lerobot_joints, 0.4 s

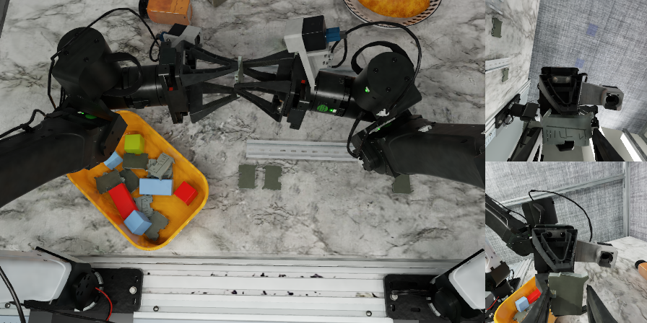R joints 31 100 38 73 -49 22, 288 23 217, 15 98 11, 97 -12 -23, 34. L joints -19 88 37 49 66 -104, 283 43 219, 9 -100 -2, 27 1 96, 49. Camera 7 -6 712, 30 6 -95, 2 -100 -5
{"right_j1.pos": 31.2, "right_j2.pos": 99.9, "right_j3.pos": 38.1, "right_j4.pos": 72.9, "right_j5.pos": -49.2, "right_j6.pos": 21.5, "right_grip.pos": 37, "left_j1.pos": -18.9, "left_j2.pos": 87.8, "left_j3.pos": 36.7, "left_j4.pos": 49.2, "left_j5.pos": 65.7, "left_j6.pos": -104.0, "left_grip.pos": 53}

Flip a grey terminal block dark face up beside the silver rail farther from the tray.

{"right_j1.pos": 31.2, "right_j2.pos": 99.8, "right_j3.pos": 38.1, "right_j4.pos": 72.8, "right_j5.pos": -49.2, "right_j6.pos": 21.7, "right_grip.pos": 24, "left_j1.pos": -18.8, "left_j2.pos": 87.8, "left_j3.pos": 36.9, "left_j4.pos": 48.9, "left_j5.pos": 66.3, "left_j6.pos": -103.9, "left_grip.pos": 67}
